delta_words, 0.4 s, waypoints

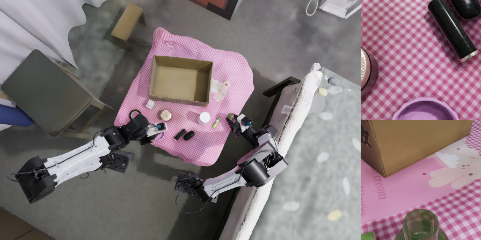R 255 901 155, -64 26 73, 75 1 66, 33. L -107 861 79, 58 80 13, 23 0 -97, 19. Camera 930, 0 99 16, 100 0 0

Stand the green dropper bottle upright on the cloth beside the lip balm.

R up 4 tipaway 0 open 28 L right 5 down 20 away 5 tipaway 0 close 19
